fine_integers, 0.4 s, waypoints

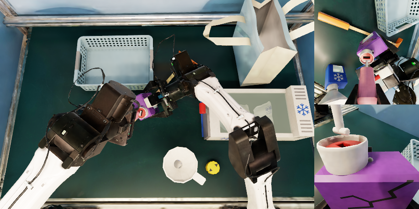R 377 39 104, -27 84 -47, 88 41 23, 80. L 298 78 247, 36 -27 -89, 88 -21 42, 24. Camera 150 -1 853, 29 1 -96, 0 -100 -1
37703,3899,10370,-10490,-19239,-9107,7984,29765,7783,24682,21402,16252,1773,2382

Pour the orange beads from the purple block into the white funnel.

37588,3811,10170,-10554,-19247,-8996,3917,30215,7580,24015,21447,16358,1793,0
